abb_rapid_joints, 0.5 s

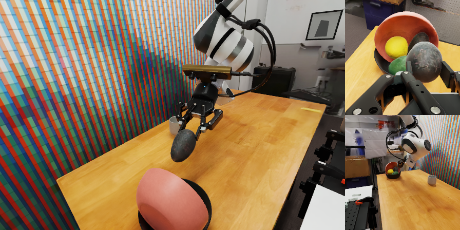R joints 14 29 10 -113 70 117 39, 472 415 174, -29 83 -47, 93 37 7, 45. Camera 188 685 424, 71 -55 -44, -64 -76 -8
MoveAbsJ [14.1,29.3,9.5,-113.3,70.1,116.5,38.9], vmax, fine, tool0;
g_MoveTo 44.6;

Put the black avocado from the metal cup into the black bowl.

MoveAbsJ [12.5,28.0,12.6,-120.0,80.0,115.7,34.9], vmax, fine, tool0;
g_MoveTo 4.8;
